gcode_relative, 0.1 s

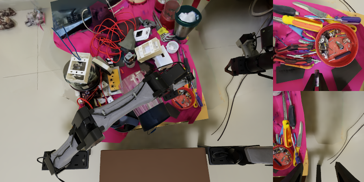R 367 -365 188, 29 2 -96, 8 -100 0, 59. L 308 -113 91, 17 -45 -88, -94 -34 -1, 8. Camera 113 63 730, 29 -2 -96, -3 -100 1

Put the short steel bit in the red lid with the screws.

T1 G91 G1 X0.0 Y0.0 Z0.0 A0.0 B0.0 C0.0 S59.6
T2 G91 G1 X-9.9 Y-12.5 Z-5.8 A-0.4 B-0.3 C-0.2 S2.4
